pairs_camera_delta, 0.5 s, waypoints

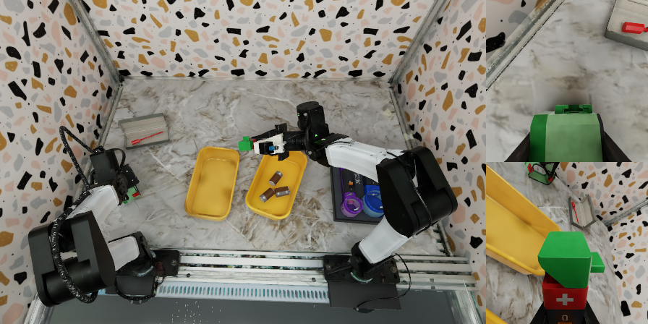R 41 -58 827, -87 1 49, -12 -97 -19, 27. L -397 54 894, -33 -7 94, 83 -49 26, 55. Camera 842, -2 -50 -87

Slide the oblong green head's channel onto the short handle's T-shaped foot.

R: position x=+11 y=+9 z=+21 rotation rx=-43.1 ry=+7.7 rz=+17.8 grip=-13 | L: position x=+63 y=-41 z=-41 rotation rx=-1.6 ry=-11.1 rz=+30.8 grip=-13
